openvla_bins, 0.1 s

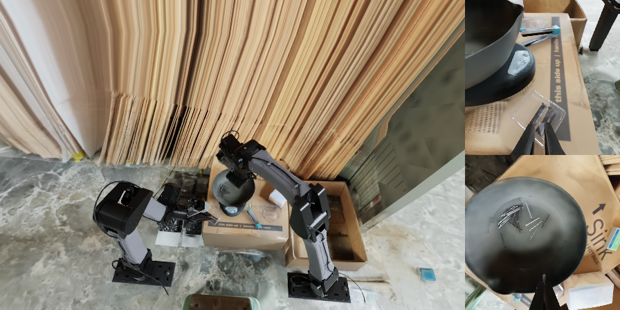R 30 94 975, -4 39 92, 67 -67 32, 2. L -99 250 1018, 88 26 39, 1 83 -56, 12. Camera 1189, 1 -57 -82

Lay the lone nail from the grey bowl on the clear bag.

127 129 126 129 127 131 0 128 127 127 129 129 128 33
